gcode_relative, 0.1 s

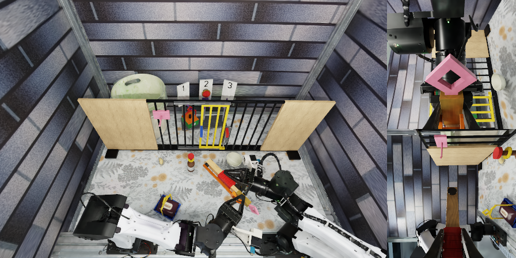R 185 -60 253, 39 92 -2, -2 -1 -100, 23. L 90 -96 256, 73 -68 -1, -1 1 -100, 24. Camera -128 70 886, 64 -1 -77, 0 -100 1

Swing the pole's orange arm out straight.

T1 G91 G1 X-0.1 Y0.1 Z-1.2 A0.0 B0.5 C-0.4 S37.9
T2 G91 G1 X-0.3 Y0.2 Z-0.7 A0.1 B-0.2 C-0.1 S0.0
